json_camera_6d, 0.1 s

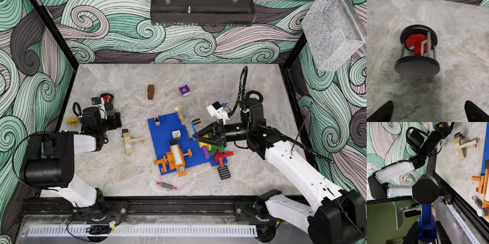R 48 49 707, -97 14 21, 24 39 89, 22. L -336 -28 967, -4 -42 90, 99 -14 -2, 89. Camera 890, 1 -48 -88
{"right": {"position": [0.048, 0.049, 0.707], "rotation": [-0.043, -0.910, 0.412, 0.245, 0.390, 0.888], "gripper": 0.022}, "left": {"position": [-0.336, -0.028, 0.967], "rotation": [-0.132, -0.895, -0.426, 0.991, -0.135, -0.022], "gripper": 0.089}}

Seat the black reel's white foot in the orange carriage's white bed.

{"right": {"position": [0.048, 0.049, 0.707], "rotation": [-0.043, -0.911, 0.411, 0.244, 0.389, 0.888], "gripper": 0.000}, "left": {"position": [-0.351, -0.048, 0.955], "rotation": [-0.072, -0.842, -0.535, 0.992, -0.117, 0.051], "gripper": 0.090}}
